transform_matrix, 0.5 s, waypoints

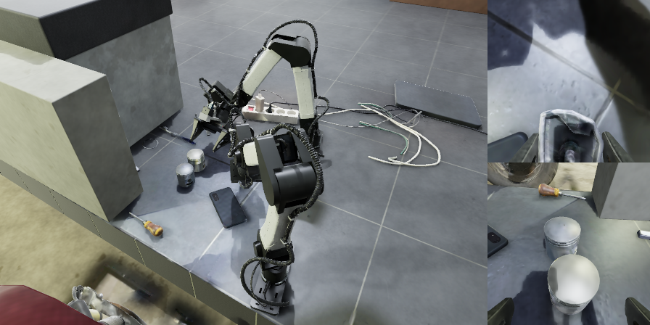R 353 -80 82, 23 89 -39, 97 -22 8, 94. L 167 3 56, 20 -50 -84, -93 -36 0, 52. Camera -60 690 773, 24 -70 -67, -95 -32 0
right matrix: 0.016 0.972 0.233 0.353 0.401 -0.220 0.889 -0.080 0.916 0.079 -0.393 0.082; gripper: 0.094
left matrix: 0.302 -0.933 0.197 0.167 -0.784 -0.361 -0.504 0.003 0.542 -0.002 -0.841 0.056; gripper: 0.052

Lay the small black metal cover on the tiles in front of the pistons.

right matrix: -0.181 0.971 0.157 0.284 0.502 -0.046 0.863 -0.109 0.846 0.235 -0.479 0.132
left matrix: 0.348 -0.908 0.232 0.245 -0.756 -0.418 -0.503 -0.003 0.554 -0.001 -0.832 0.061; gripper: 0.010
